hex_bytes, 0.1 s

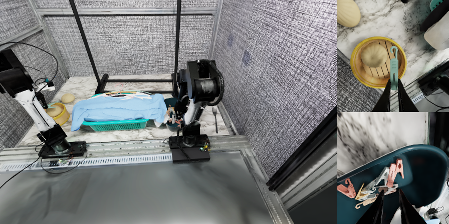R 66 610 659, -13 99 -8, -30 -11 -95, 30. L -655 540 654, 21 97 15, 85 -11 -51, 12. Camera 669, 0 66 75, 100 0 0

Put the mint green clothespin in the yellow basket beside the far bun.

7FE7FA8037FB7FD809A897F67FB81B7F68027F8FFF
